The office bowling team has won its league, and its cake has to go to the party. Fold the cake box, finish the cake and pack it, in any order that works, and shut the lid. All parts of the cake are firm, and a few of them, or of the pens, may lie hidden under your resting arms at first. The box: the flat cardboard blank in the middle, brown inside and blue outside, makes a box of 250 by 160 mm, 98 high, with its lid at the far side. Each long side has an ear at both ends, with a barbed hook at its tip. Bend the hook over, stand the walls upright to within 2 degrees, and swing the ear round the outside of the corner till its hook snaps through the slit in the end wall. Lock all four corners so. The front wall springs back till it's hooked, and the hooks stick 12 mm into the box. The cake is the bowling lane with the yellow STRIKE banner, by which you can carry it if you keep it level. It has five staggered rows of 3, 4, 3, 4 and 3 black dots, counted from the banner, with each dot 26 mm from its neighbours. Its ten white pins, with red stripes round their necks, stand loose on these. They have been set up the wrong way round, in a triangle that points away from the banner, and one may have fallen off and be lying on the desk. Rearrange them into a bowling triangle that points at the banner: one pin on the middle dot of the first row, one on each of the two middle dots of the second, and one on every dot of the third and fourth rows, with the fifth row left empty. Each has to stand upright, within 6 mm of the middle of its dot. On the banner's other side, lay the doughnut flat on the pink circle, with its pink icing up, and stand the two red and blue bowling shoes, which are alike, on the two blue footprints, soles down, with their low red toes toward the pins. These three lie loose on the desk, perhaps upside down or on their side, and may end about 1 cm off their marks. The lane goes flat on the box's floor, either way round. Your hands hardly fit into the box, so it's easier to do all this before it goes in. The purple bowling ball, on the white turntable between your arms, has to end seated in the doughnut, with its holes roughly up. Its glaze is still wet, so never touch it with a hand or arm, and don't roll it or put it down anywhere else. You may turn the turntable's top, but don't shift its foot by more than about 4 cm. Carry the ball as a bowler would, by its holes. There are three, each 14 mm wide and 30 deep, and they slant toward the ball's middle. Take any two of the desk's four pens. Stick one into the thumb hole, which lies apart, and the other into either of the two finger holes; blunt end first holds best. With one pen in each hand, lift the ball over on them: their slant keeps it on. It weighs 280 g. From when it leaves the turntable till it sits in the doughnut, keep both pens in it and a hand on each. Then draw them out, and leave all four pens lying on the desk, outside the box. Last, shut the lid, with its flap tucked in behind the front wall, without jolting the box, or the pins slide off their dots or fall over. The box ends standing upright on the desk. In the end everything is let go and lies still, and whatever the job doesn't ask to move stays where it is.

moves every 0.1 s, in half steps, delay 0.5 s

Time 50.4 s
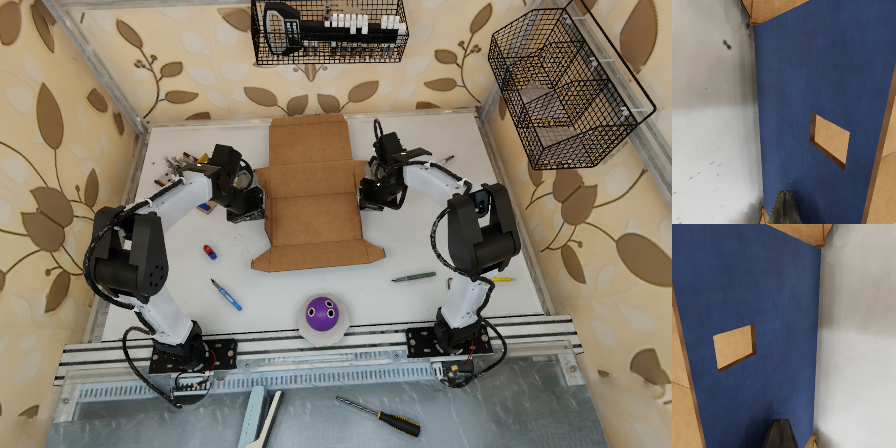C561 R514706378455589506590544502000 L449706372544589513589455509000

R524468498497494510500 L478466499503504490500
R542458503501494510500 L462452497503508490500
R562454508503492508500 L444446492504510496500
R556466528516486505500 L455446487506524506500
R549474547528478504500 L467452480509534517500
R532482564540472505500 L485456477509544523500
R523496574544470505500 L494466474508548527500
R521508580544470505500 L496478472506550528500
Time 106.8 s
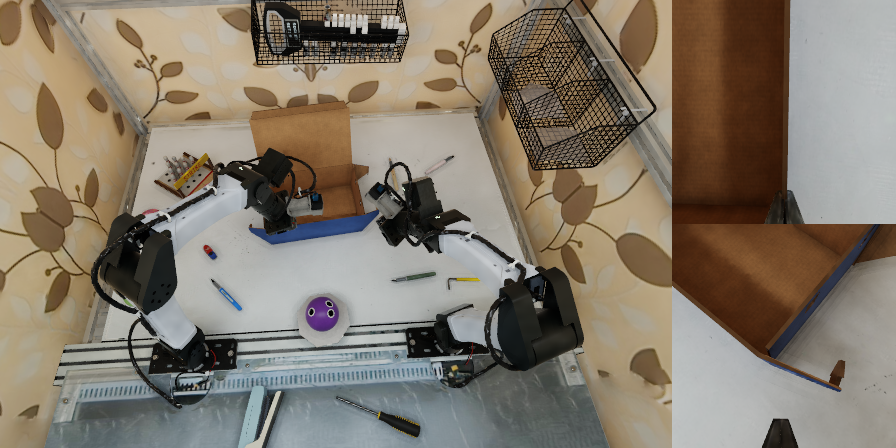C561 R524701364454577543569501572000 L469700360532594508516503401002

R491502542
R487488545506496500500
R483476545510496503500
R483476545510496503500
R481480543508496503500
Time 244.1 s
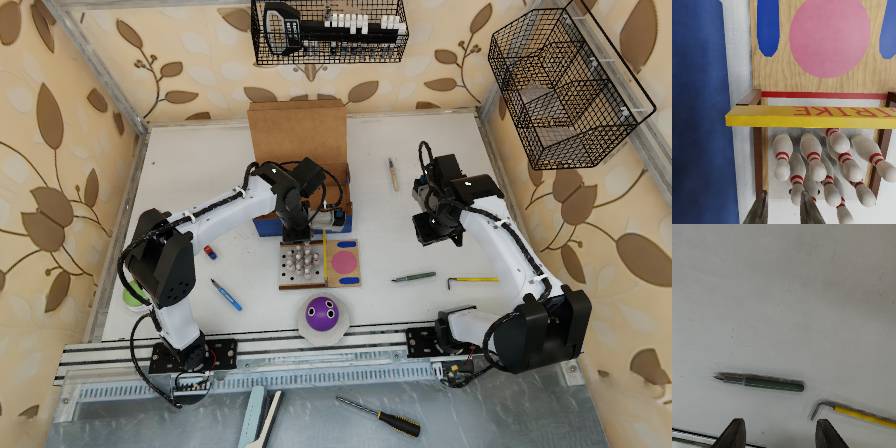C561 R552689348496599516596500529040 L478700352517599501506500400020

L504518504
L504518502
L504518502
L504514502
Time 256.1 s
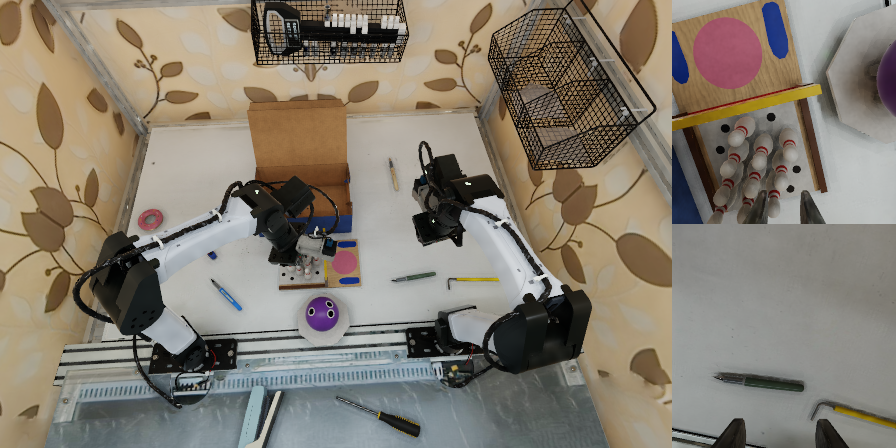C561 R552689348496599516596500529040 L477697334528596491480497402020

L508500505507500492500
L508500505507500492500
L506496506506500494500
L506490506504500494500
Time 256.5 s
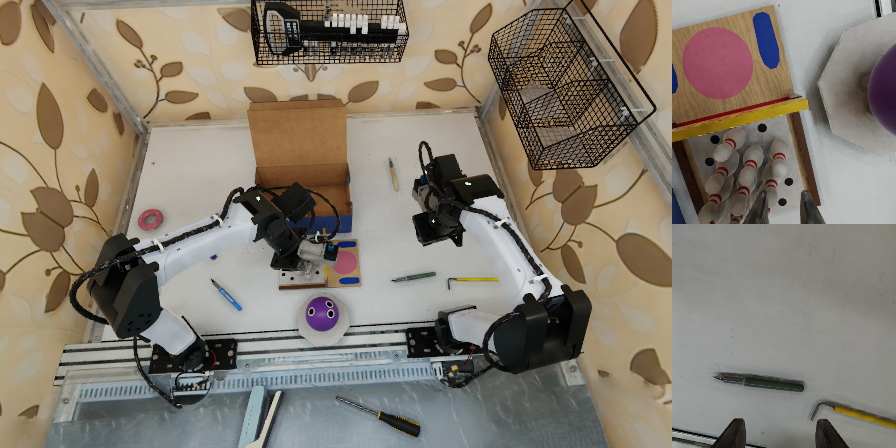C561 R552689348496599516596500529040 L478699332530595491480497402020

L506486506504500494500
L506486504504500494500
L506486504504500494500
L506488504504500494500
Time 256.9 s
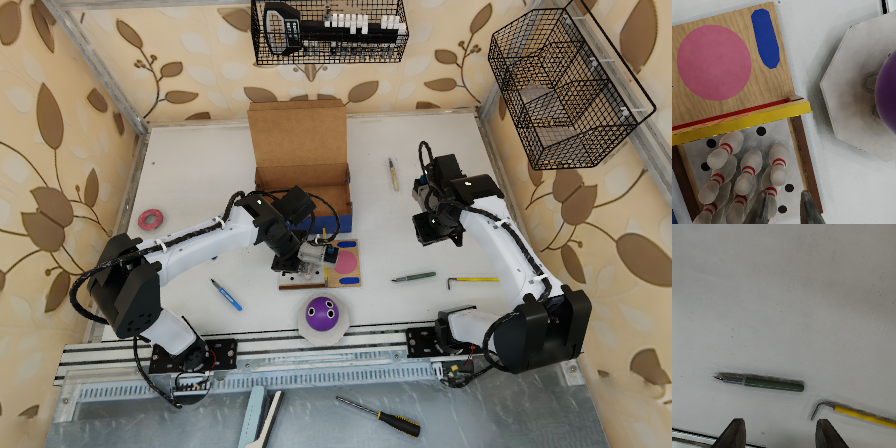C561 R552689348496599516596500529040 L478701332531595491480497402020

L504488504504500494500
L504488504504500494500
L504488504504500496500
L504486504
L504486504504500496500
L504486504504500496500
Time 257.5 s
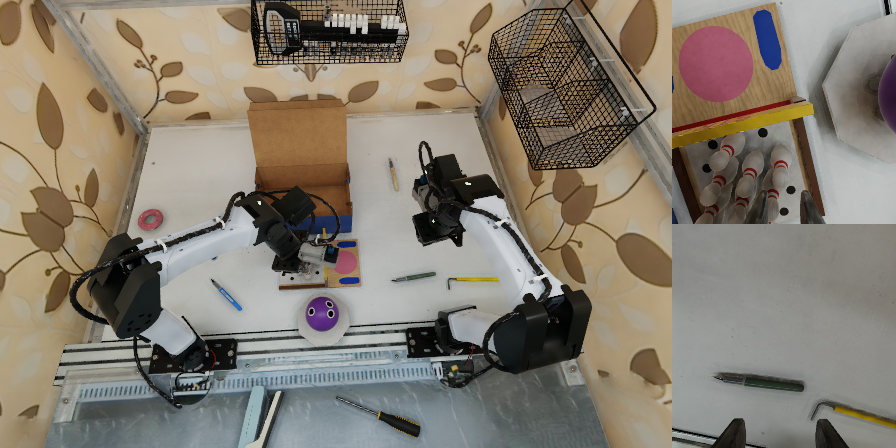C561 R552689348496599516596500529040 L478701332531595492480498402020

L504486504504500496500
L504500504504500496500
L502512504
L502516502
L502520502
L504516504
L504518506
L504520504
L502514504
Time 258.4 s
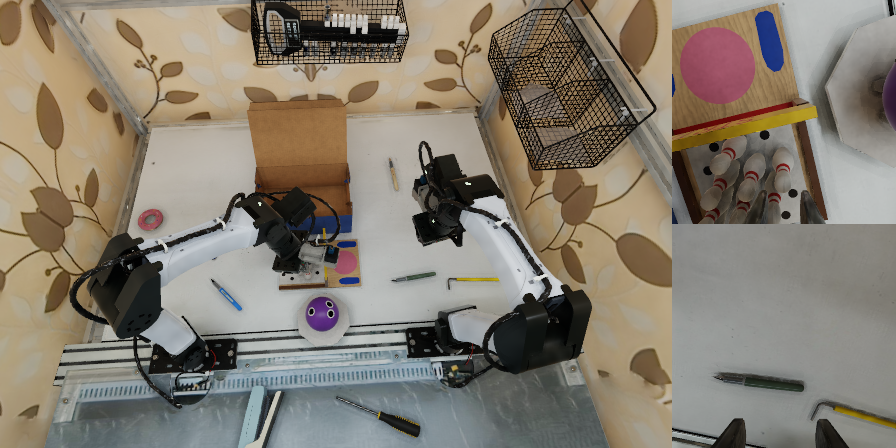C561 R552689348496599516596500529040 L478702332532595492480499402020

L504516504
L502520504
L500520502
L500516502
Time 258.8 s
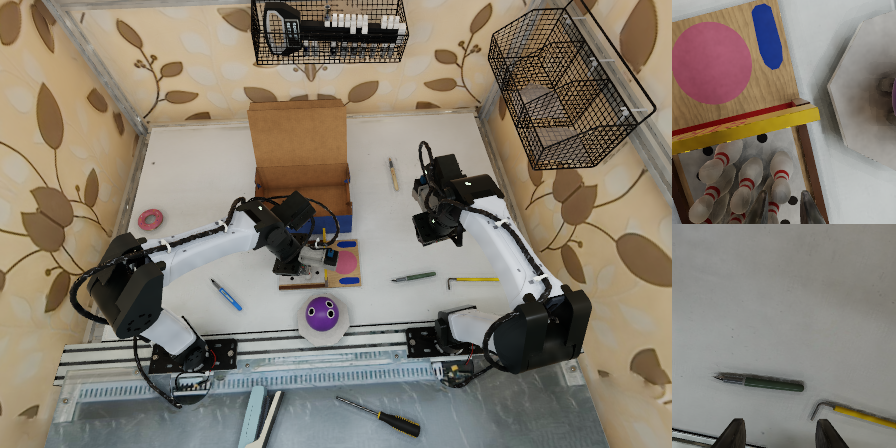C561 R552689348496599516596500529040 L478705332532594493480499402020

L502510502
L502508502
L500508502
L500508502
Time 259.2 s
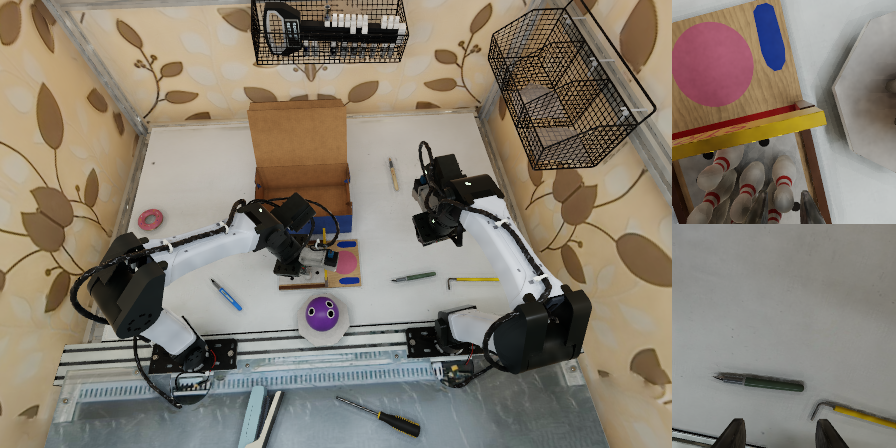C561 R552689348496599516596500529040 L479706332533594494480500402020

L500508502
L500508502
L500508502
L500508502
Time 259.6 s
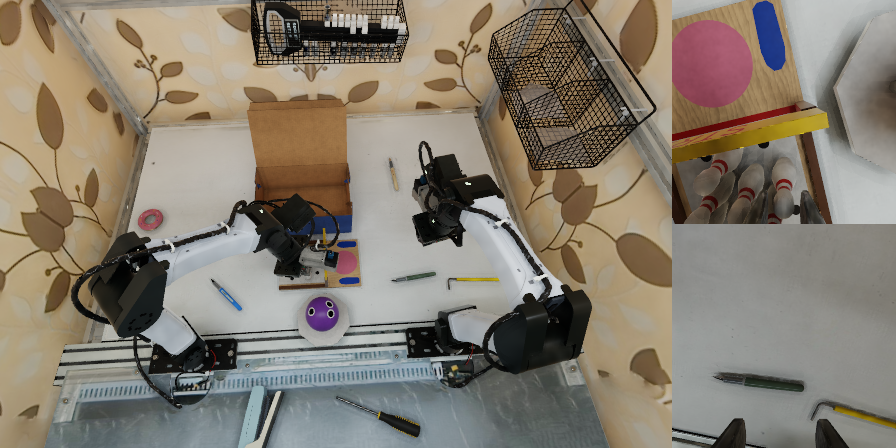C561 R552689348496599516596500529040 L479707332533594494480500402020

L498508502
L498504500
L498504500
hold
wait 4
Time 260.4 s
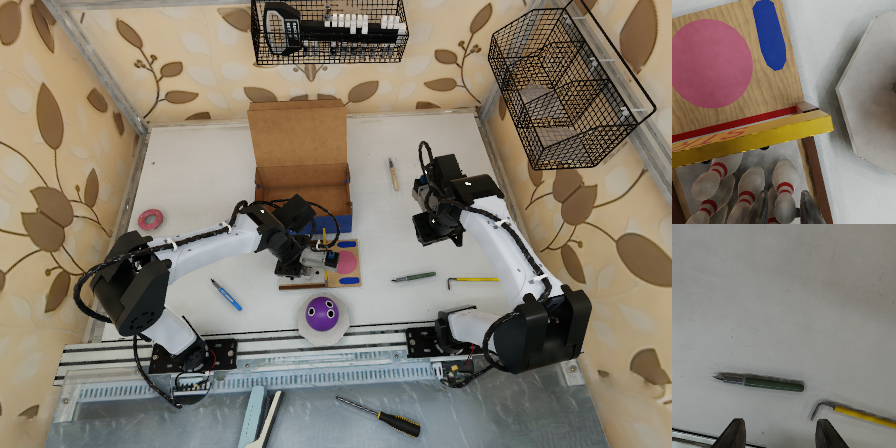C561 R552689348496599516596500529040 L479708333533594494480500402020

hold
L500500500500500500487
L498500502500500500487
L500500500500500500494
L500500500
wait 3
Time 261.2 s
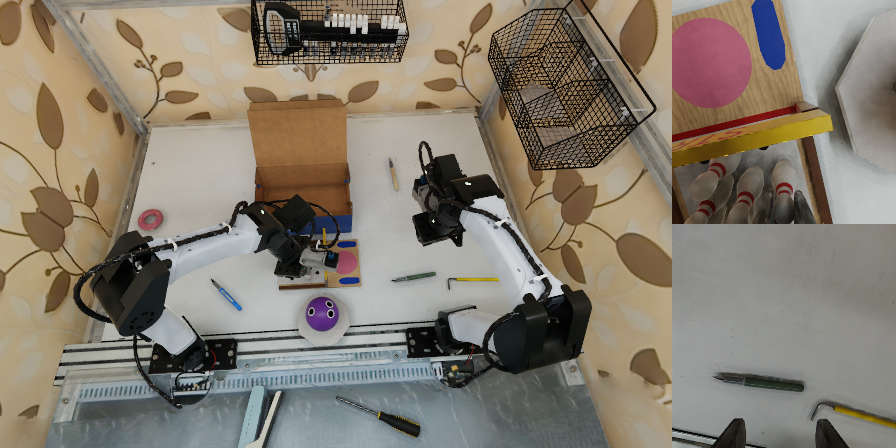C561 R552689348496599516596500529040 L479708333533594494480500402012

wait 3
L498474500
L498448500
L498422500
L502400504
L500390502
L492388495
L458414491500488500490
L431438489500476500490
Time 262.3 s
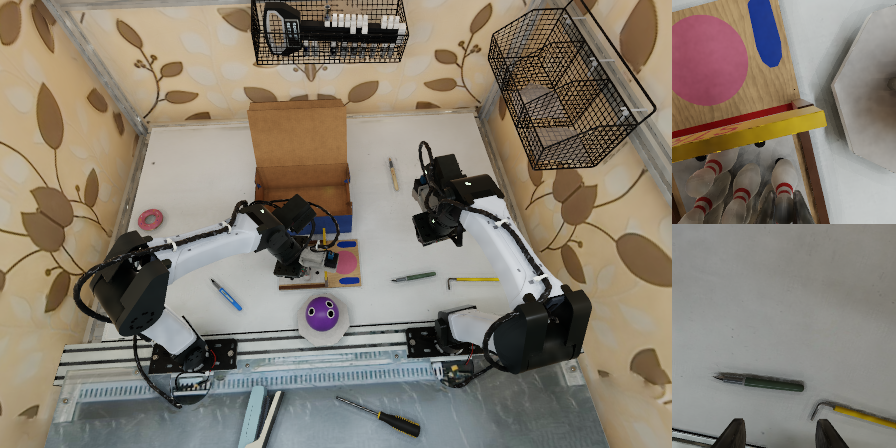C561 R552689348496599516596500529040 L478707332532595492480499402011

L425460487500472500504
L439498488498476502500
L460524491498484504500
L472538496498488504490
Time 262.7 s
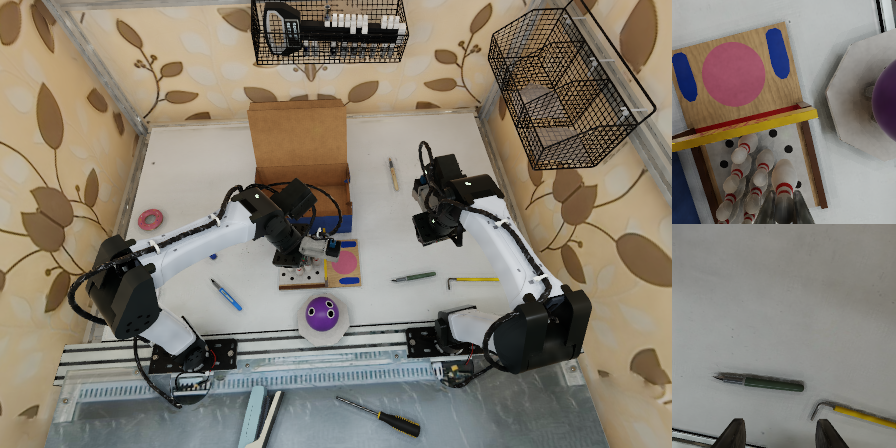C561 R552689348496599516596500529040 L480694333533594494481500402011

L486520505504490500490
L495508512508494497504
L501504514510496495500
L499506514510496497500
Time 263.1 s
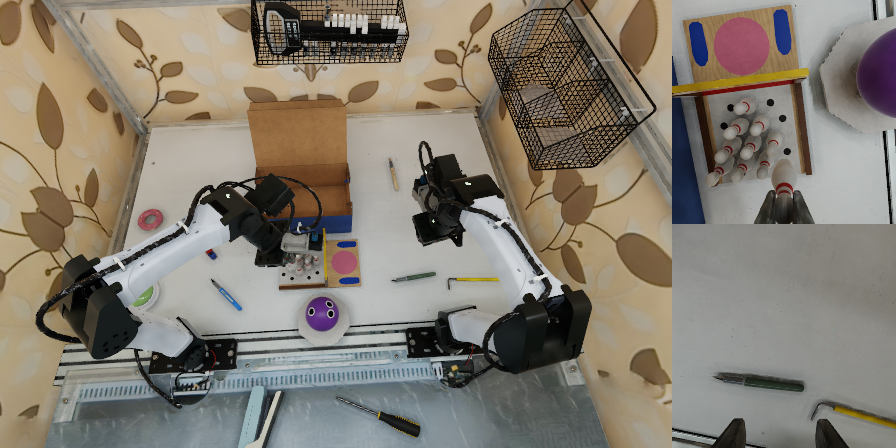C561 R552689348496599516596500529040 L471690332534594497492500400011

L499506512508496497490
L499504512508496497490
L499506512508498497504
L497506512508498499500
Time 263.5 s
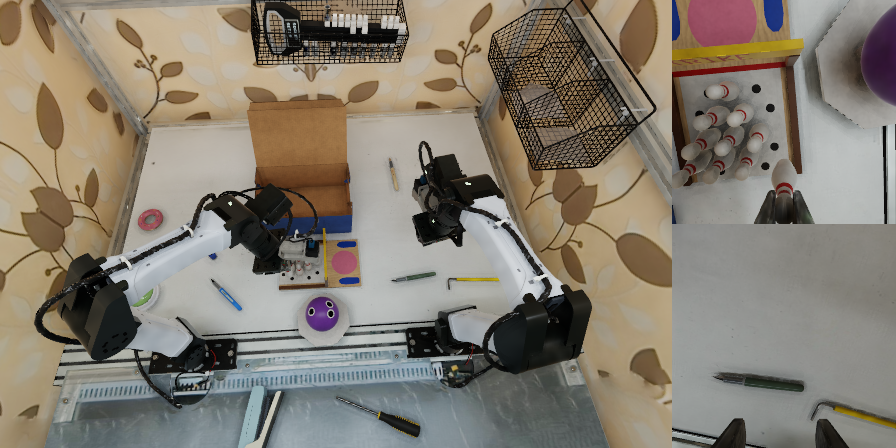C561 R552689348496599516596500529040 L468696330532595495495496400011

L499504512508498499500
L499498512506498498490
L497496512506498498490
L497494510506498498504
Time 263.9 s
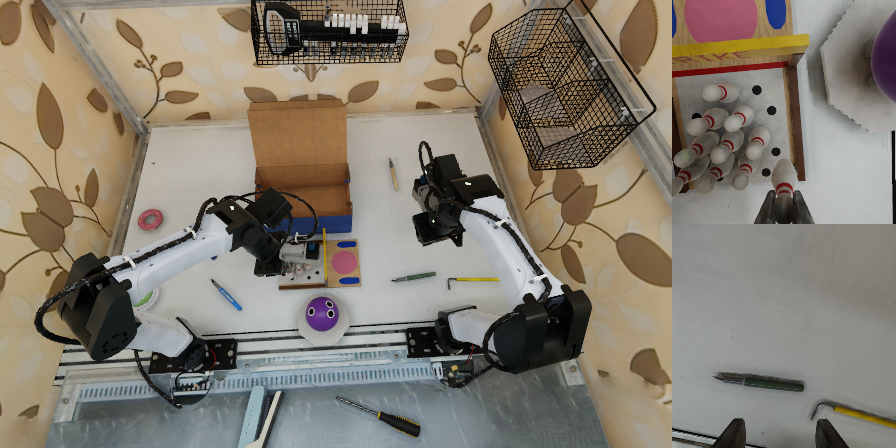C561 R552689348496599516596500529040 L468699330533594496495497400011

L495494508
L495494508
L495492508504498500490
L497492508
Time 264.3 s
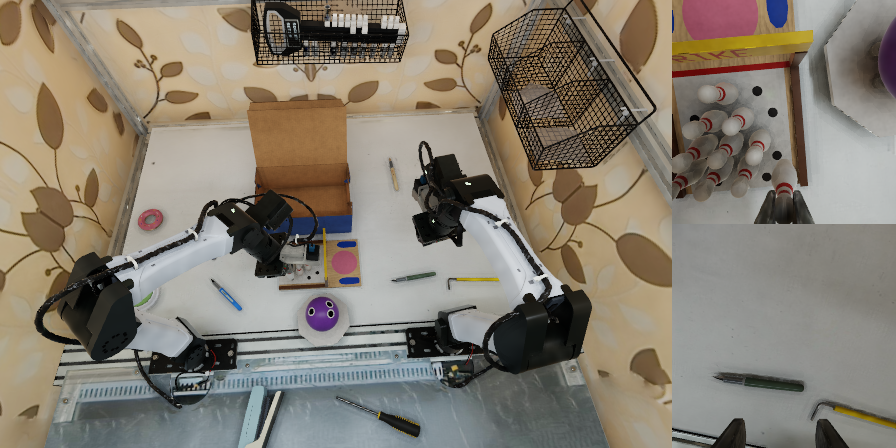C561 R552689348496599516596500529040 L468701331533594496495498400011

L497492508504498500504
L495492508
L497492508
L497492508504498500490
